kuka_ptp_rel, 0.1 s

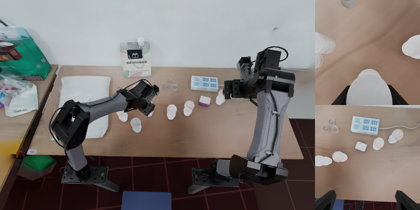R joints -13 77 101 -86 -7 -13, 277 -349 329, 48 2 -88, 3 -100 -1, 91. L joints -41 106 74 -29 0 0, 339 16 88, 36 -30 -88, -66 -75 -2, 53. Camera -134 -46 914, 51 1 -86, 2 -100 -1

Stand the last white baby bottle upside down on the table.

R: GRIP(92.0)
L: PTP_REL {A1 0.04, A2 -0.07, A3 -0.03, A4 0.13, A5 0.10, A6 0.01}
L: GRIP(47.5)
